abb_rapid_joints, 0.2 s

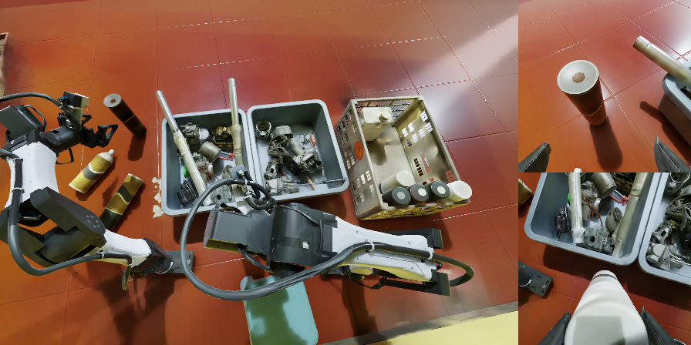R joints 82 97 116 -89 24 55, 112 25 308, 44 26 -86, 42 -91 -6, 57. L joints 39 98 79 -32 45 46, 407 493 215, 80 -26 -55, -35 -93 -7, 88. Camera 6 4 818, 37 -2 -93, 1 -100 2
T_ROB_R: MoveAbsJ [82.3,97.5,116.3,-88.9,24.1,54.5], vmax, fine, tool0;
T_ROB_R: g_MoveTo 56.8;
T_ROB_L: MoveAbsJ [39.3,97.7,79.0,-32.3,45.2,45.6], vmax, fine, tool0;
T_ROB_L: g_MoveTo 87.6;

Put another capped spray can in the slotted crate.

T_ROB_R: MoveAbsJ [79.6,90.6,113.5,-89.1,26.9,57.1], vmax, fine, tool0;
T_ROB_R: g_MoveTo 16.0;
T_ROB_L: MoveAbsJ [40.7,103.3,81.3,-29.2,49.3,44.4], vmax, fine, tool0;
T_ROB_L: g_MoveTo 88.3;
